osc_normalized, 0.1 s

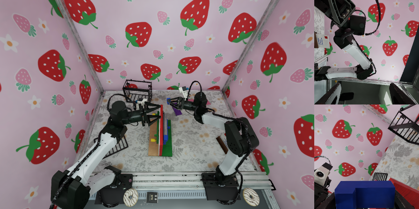R 396 -21 262, 26 96 -1, 48 -14 -87, 72. L 242 53 370, 20 -98 1, 14 4 99, 70. Camera -117 65 878, 62 -1 -78, -1 -100 0

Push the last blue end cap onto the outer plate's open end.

[0.040, -0.012, -0.065, 0.016, 0.074, -0.012, 0.32, 0.000, 0.000, 0.000, 0.000, 0.000, 0.000, -0.52]
